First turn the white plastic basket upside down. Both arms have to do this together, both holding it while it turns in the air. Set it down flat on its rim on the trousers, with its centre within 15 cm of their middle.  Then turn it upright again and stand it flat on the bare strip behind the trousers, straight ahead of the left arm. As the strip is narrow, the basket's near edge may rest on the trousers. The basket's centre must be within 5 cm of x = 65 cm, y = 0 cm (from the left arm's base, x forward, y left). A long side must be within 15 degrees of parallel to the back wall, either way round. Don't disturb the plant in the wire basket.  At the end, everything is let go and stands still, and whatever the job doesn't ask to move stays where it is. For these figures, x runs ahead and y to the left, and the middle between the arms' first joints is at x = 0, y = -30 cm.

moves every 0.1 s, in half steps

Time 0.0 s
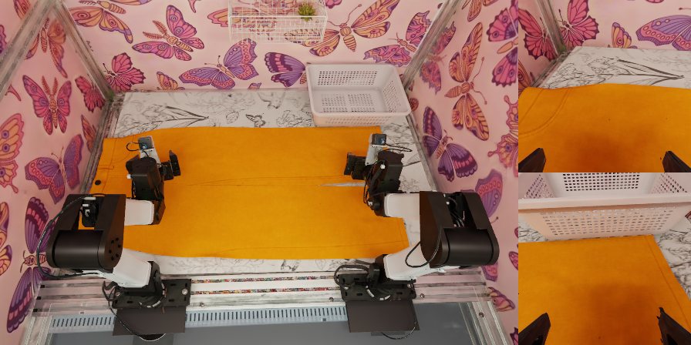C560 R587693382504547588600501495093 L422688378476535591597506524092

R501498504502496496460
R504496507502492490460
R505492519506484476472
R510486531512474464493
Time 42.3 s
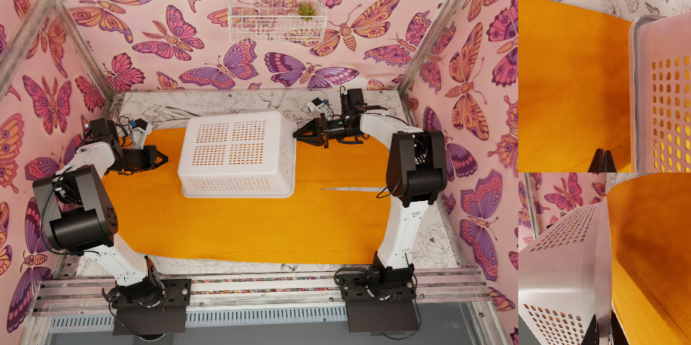C560 R528671385403525497525596512010 L431688373553570547584448484000

R448386515589488519491 L414468462545476557500
R447398518608486514491 L421468459542474556500
R447406518617486512491 L430470457539472553500
R446418519625486510491 L441476461535472549500
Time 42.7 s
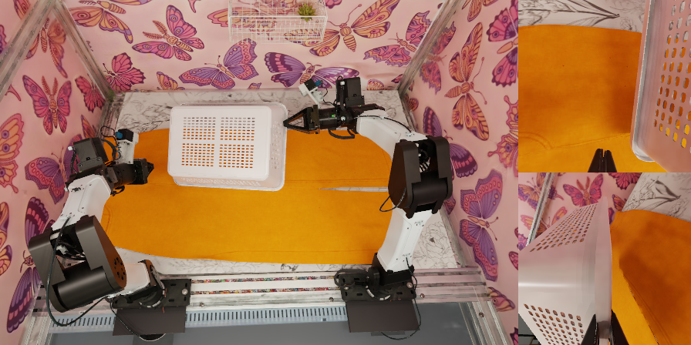C560 R521661387403523501521586547010 L424683364534569564593467485000

R444424523630486509491 L448480463530474545500
R441432526634488508491 L456486472525476539500
R441436529637490508491 L461490478520478533500
R439442533640492508491 L464496488515480527500
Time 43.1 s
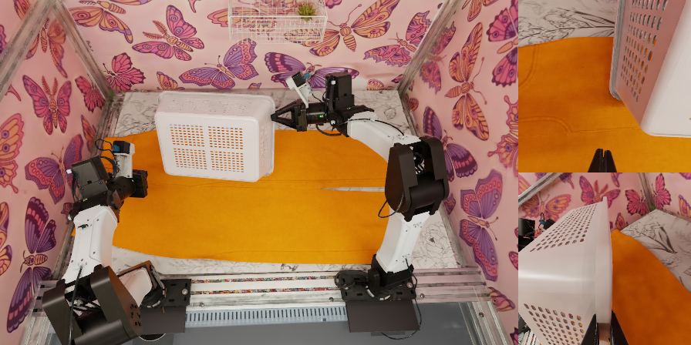C560 R512656389403522506517550585010 L422680356518564575598484490000

R440448537641492507491 L468498496512482521500
R439460543642494504491 L470500504508486516500
R437476550639496501491 L471502509506488513500
R435492557639498501491 L473500512503490510500
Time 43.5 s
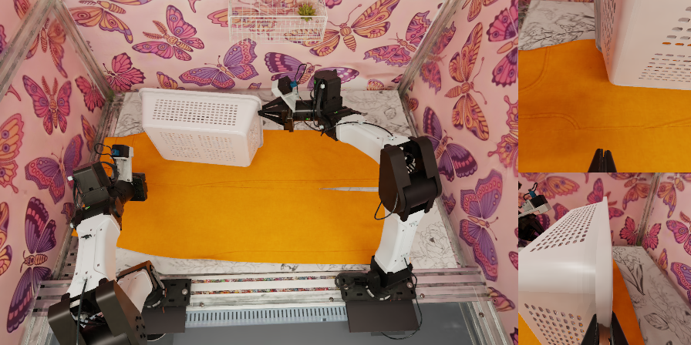C560 R501654392402518512510488599010 L421679354512562577599490493000

R433494564642500501491 L473502512505490509500
R434488565646500503491 L476502512505490509500
R436480567650498505491 L476502512505490509500
R437476565653498508491 L479502509504492507500
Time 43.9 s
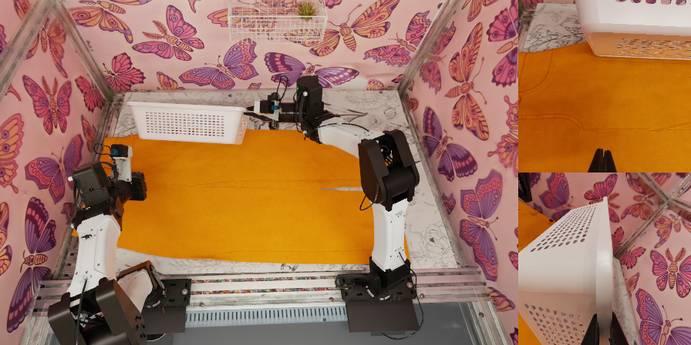C560 R491660398402515515503437578010 L419679355509561578600493495000

R440488568653500508491 L485500507501494504500
R443496566630500509491 L491500505
R442496561611500511491
R445490556595500514491
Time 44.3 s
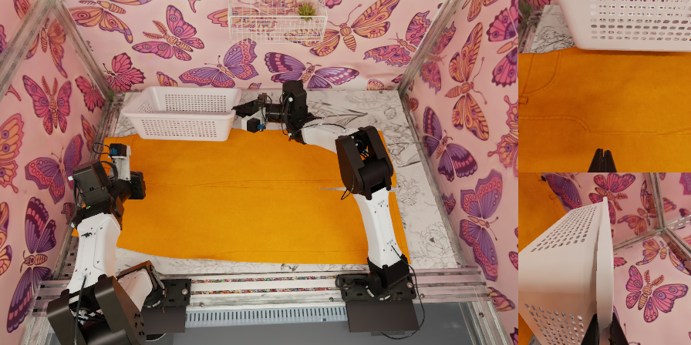C560 R482669407402510516498409541010 L417680355506561579600494497000

R447486552588498515491
R456488547571500516491
R461492543557500515491
R468492537544502515491
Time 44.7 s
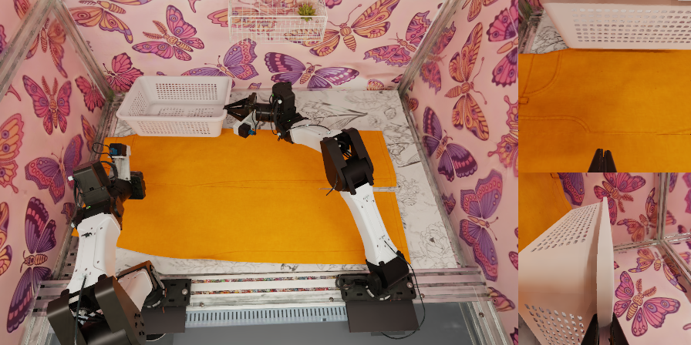C560 R476674413401506515497403523010 L417679356506561579600494497000

R471492534536502515491
R476492528530502514491
R479492525527504514491
R484490521524504514491
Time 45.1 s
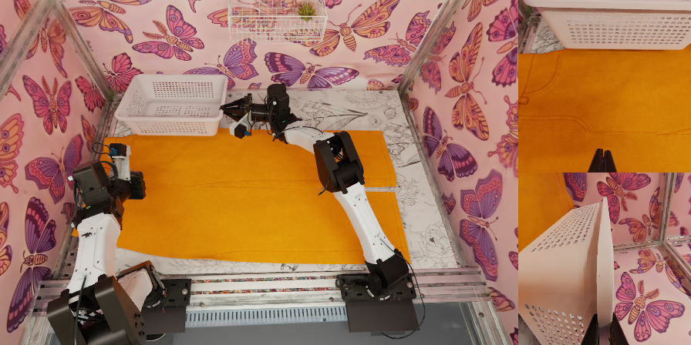C560 R472679417401505514498402518010 L417679356506561579600494497000

R487488522524504514491
R490484519524504514491
R491484518523504512491
R493482514523504512491
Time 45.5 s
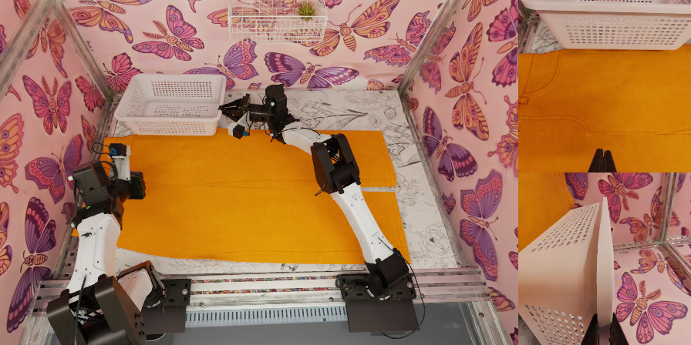C560 R470681418401504514498401516010 L417679356506561579600494497000

R495482512523504512491
R495482509520504512491
R498482510520506512491
R496480508520506512491
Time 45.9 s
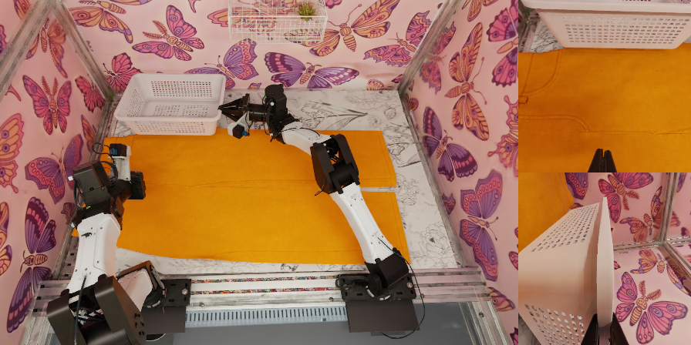C560 R470681419401504514499401516010 L418680355506562579600494497000

R496480508520504512491
R498480507520504512491
R498480507520504512491
R498480507520504512491
R498476507519504510491
R499472506516504510491
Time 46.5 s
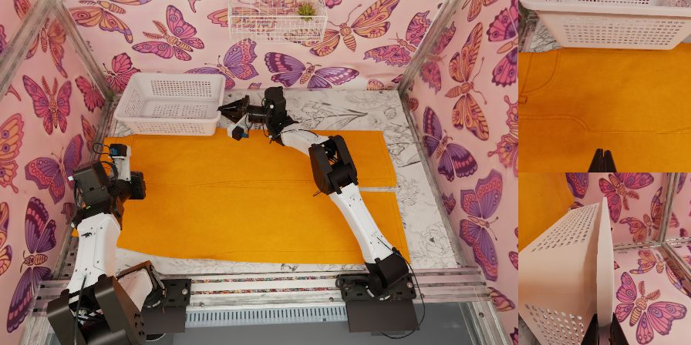C560 R470683419401502515500401513010 L418680355506562579600494497000

R501470504515504508491
R503470503515502508491
R501472502511500507491
R503480500508500504491
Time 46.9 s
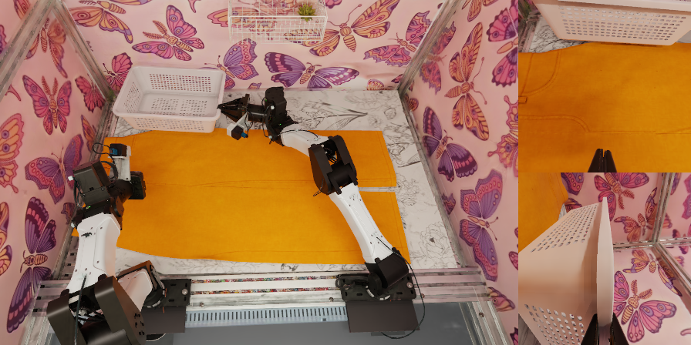C560 R470680419401499516502400509010 L418680355506562579600494497000

R502486499
R500492500
R500492500
R501494502
R500494500
R500494500
R500494500
R500494500
R500494500
R500496500
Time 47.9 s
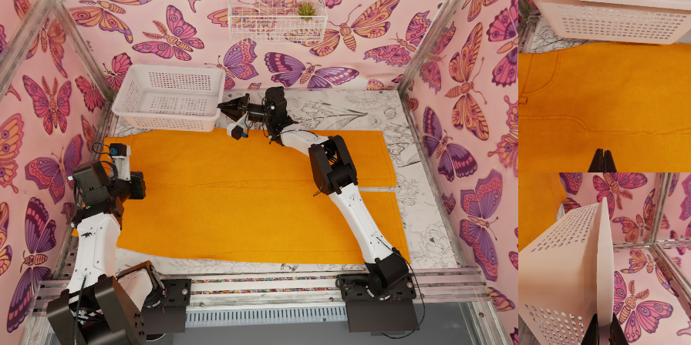C560 R470680419401498516503400507010 L418679355506561579600494497000

R500494500
R500494500
R500492500
R500492500
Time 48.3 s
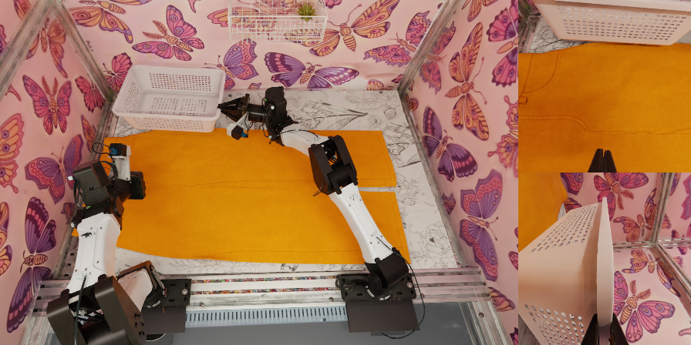C560 R469680419401499516503400508010 L418679355506561579600494497000

R500492500
R503492500
R502492499
R502492499
R502502499
R502510499
R502524499503498497491
R503536500
R503544500503498495491
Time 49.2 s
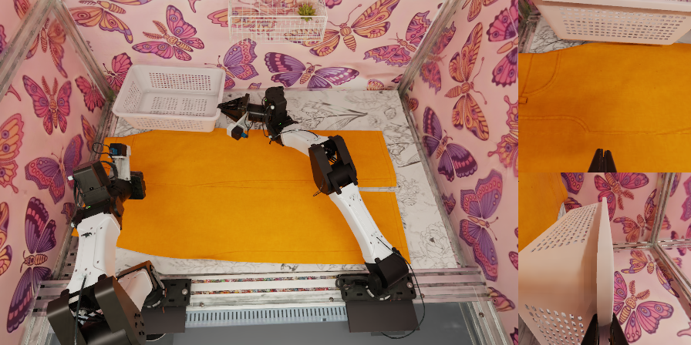C560 R469680419401499516502400507010 L418679355506561579600494497000

R503554500502500493491
R503558500501500494491
R503560500498500494491
R504560502495500494491
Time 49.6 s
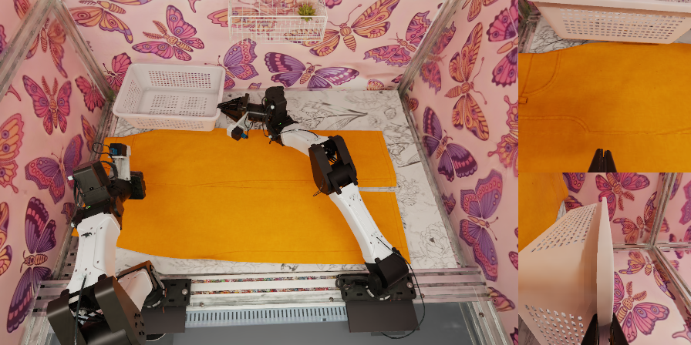C560 R469680419401498516502400502010 L418679355506561579600494497000

R503560500493498495491
R503560500492498494491
R503560500491498495491
R503562500491500495491
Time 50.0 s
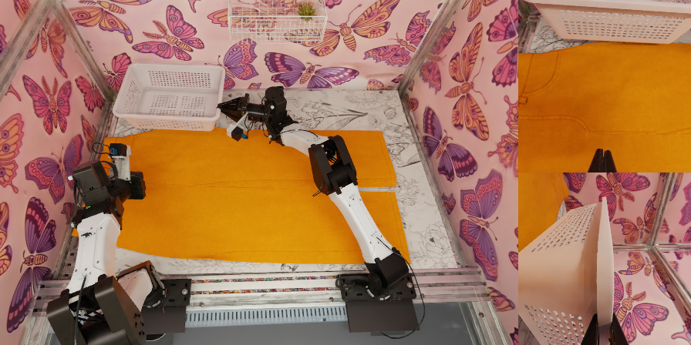C560 R469681419401499516502400502010 L418679355506561579600494497000

R504558502491500495491
R503544500493500495491
R502522499
R502516499
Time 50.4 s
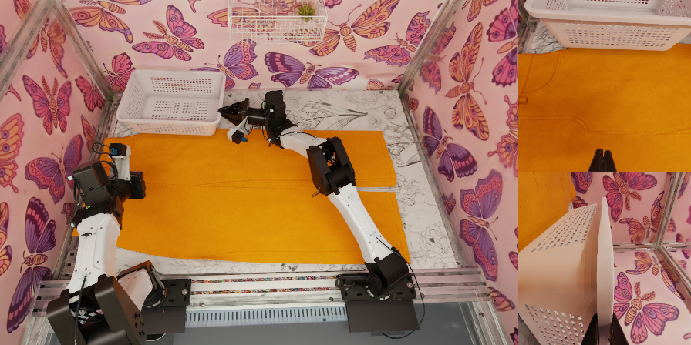C560 R469685419401500516501400504010 L418679355506561579600494497000

R502516499
R502516499
R500516497
R500514497
R500514500
R502514499
R502514499
R499514498
R499514498
R500514500
R502514499
R502512499
R500512500
R500510500
R500510500
R500510500
R500510500
R500510500
R500508500
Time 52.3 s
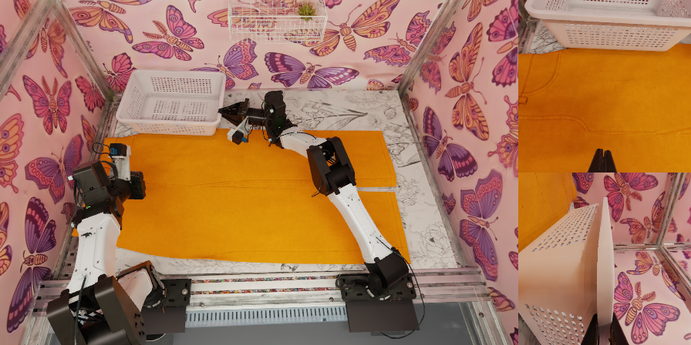C560 R470686419401500516500400504010 L418679355506561579600494497000

R500508500
R500508500
R500506500
R500506500
R500506500
R500506500
R500506500
R500506500
R500504500
R500504500
R500504500
hold
R500502500500500500540
R500502500500500500540
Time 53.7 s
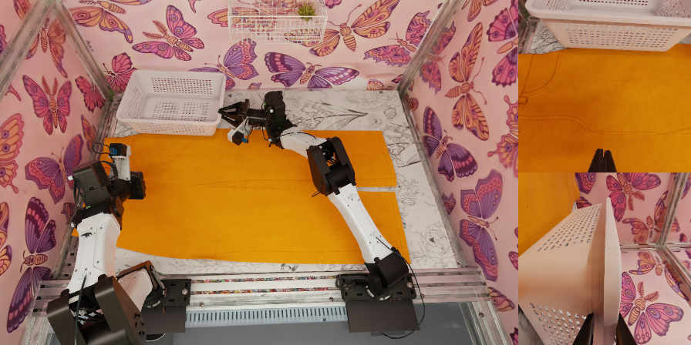C560 R470688419401502515498400505034 L418679355506561579600494497000

R500498500500500503540
R500474500504500505530
R500466503505500506525
R500466503505500506511
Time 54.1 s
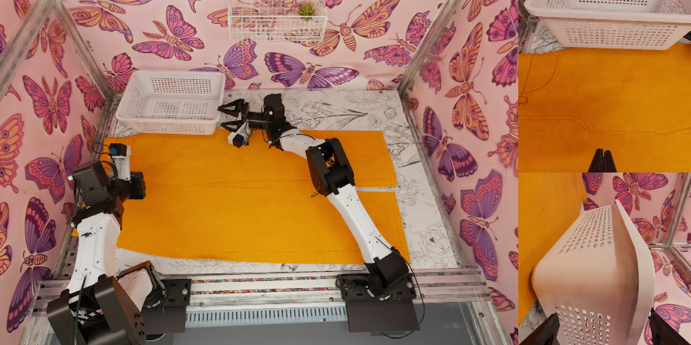C560 R470691419401504515497400507078 L418679355506561579600494497000

R500466503505500506500
R498468501505500506500
R498470501504500505500
R498472501505500503500
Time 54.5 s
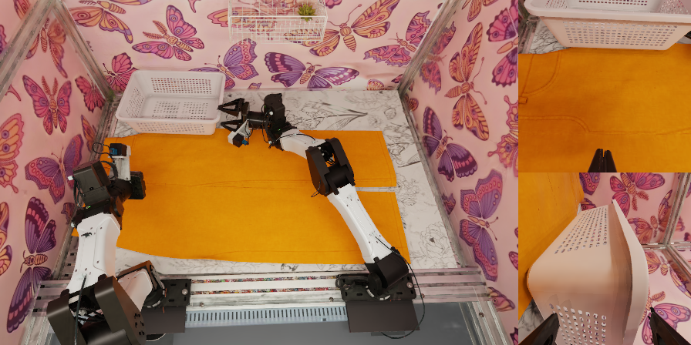C560 R470690419401502515499400507078 L418679355506561579600494497000

R498476501
R500478503
R500478503
R498478501
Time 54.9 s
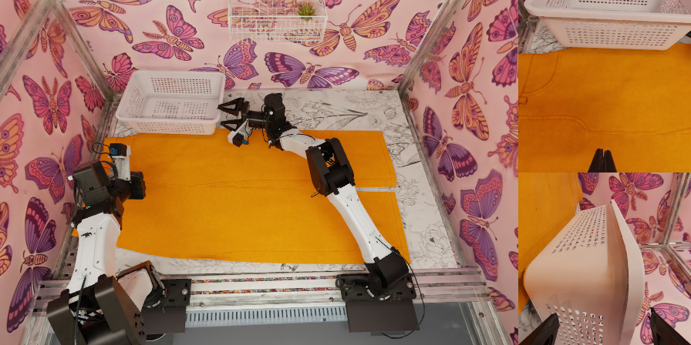C560 R470689419401502515499400506078 L418679355506561579600494497000

R500482500
R500486500
R500486500
R500486500
R500488500
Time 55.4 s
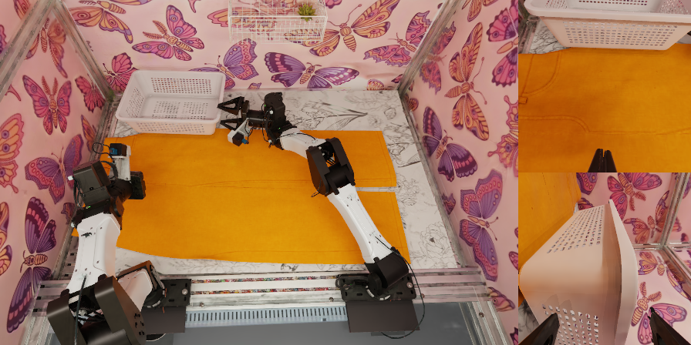C560 R470688419401501515499400505078 L418679355506561579600494497000

R500492500
hold
R500506500
R500508500
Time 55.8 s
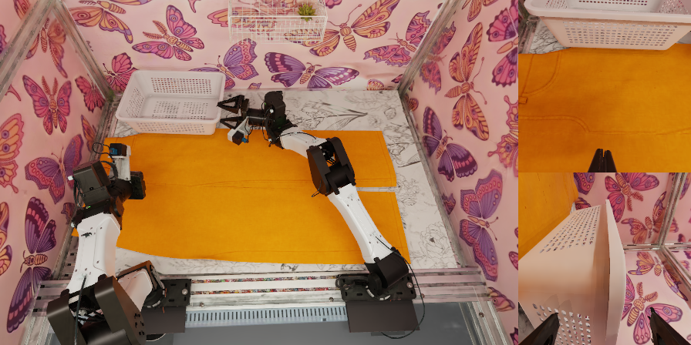C560 R470686419401501515500400504078 L418679355506561579600494497000

R500508500
R500508500
R500508500
R500508500
R500508500
R500506500
R512506498
R520506496
R544506487
R566496482
R583478472
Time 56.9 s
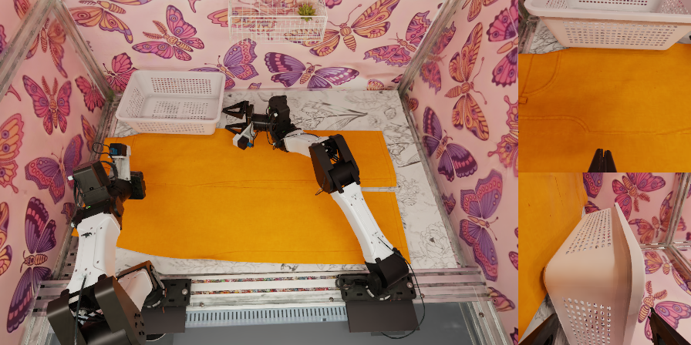C560 R475691416401504515497401510078 L418679355506561579600494497000

R587464464509500505500
R566460461511500507500
R540464461511498507500
R518476475509498505500
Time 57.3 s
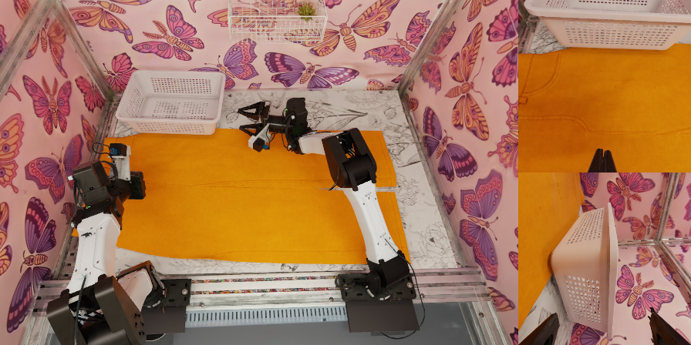C560 R487686412401503517499400507078 L418679355506561579600494497000

R507490484505498503500
R502496490
R502500493
R502500493
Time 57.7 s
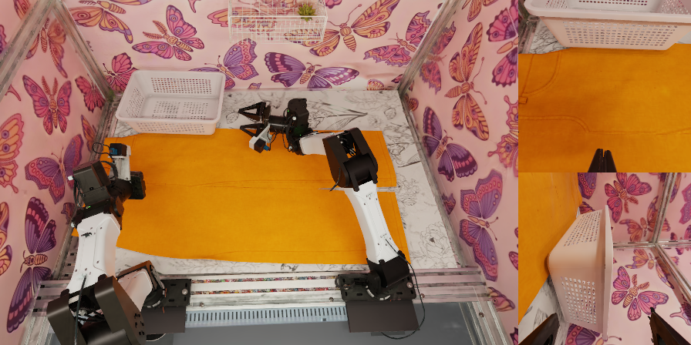C560 R487686411401501516499400505078 L418679355506561579600494497000

R502500493
R502500493
R500496497
R500494500
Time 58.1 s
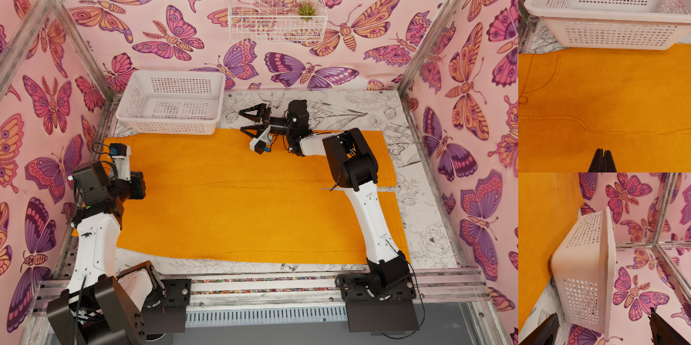C560 R487686411401501516499400505078 L418679355506561579600494497000

R500494500
hold
hold
hold
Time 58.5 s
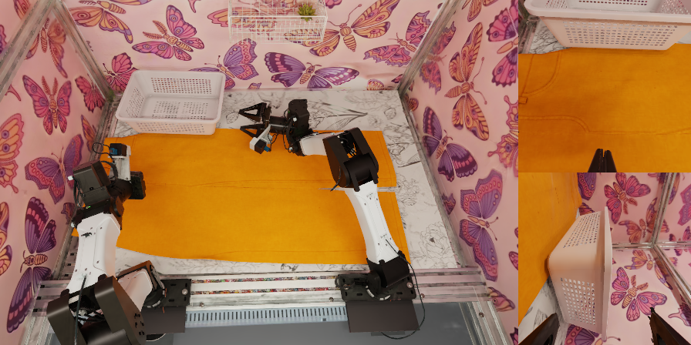C560 R487685411401501516500400505078 L418679355506561579600494497000

hold
hold
hold
hold
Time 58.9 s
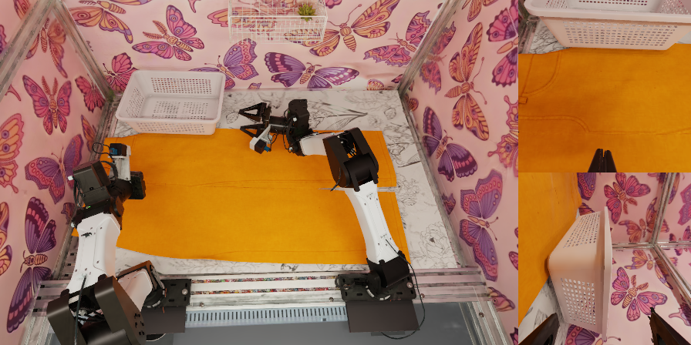C560 R487685411401501516500400505078 L418679355506561579600494497000

hold
hold
hold
hold
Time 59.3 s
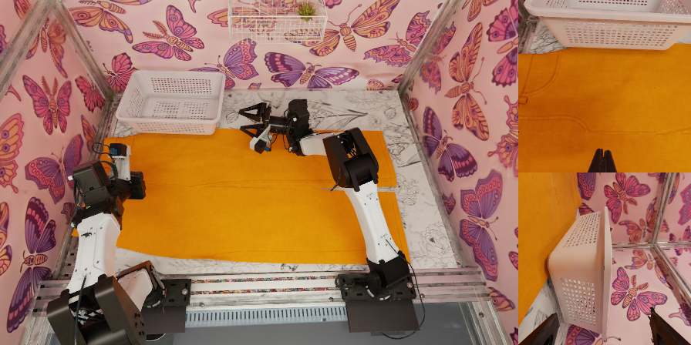C560 R487685411401501516500400505078 L418679355506561579600494497000

hold
hold
hold
hold
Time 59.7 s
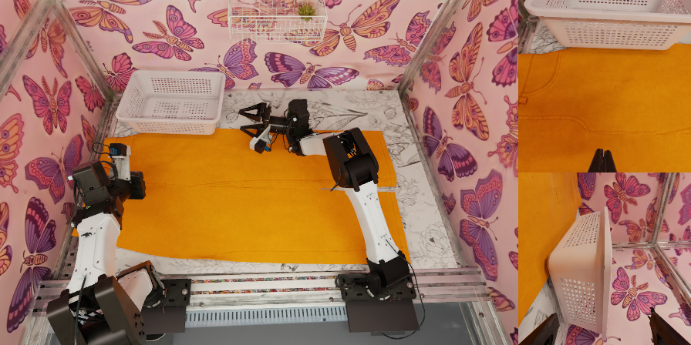C560 R487685411401501516500400505078 L418679355506561579600494497000

done
